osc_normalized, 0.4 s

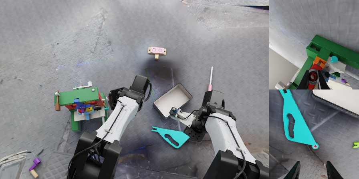R 213 -325 109, 1 -1 -100, 65 -76 2, 48. L 431 -33 116, 49 47 -74, -86 9 -51, 17. Camera 165 -64 875, 34 -10 -93, -29 -96 0

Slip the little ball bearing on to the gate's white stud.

[0.000, 0.000, 0.000, 0.000, 0.000, 0.000, -0.01, -0.002, -0.005, 0.001, -0.004, -0.005, -0.002, 1.00]
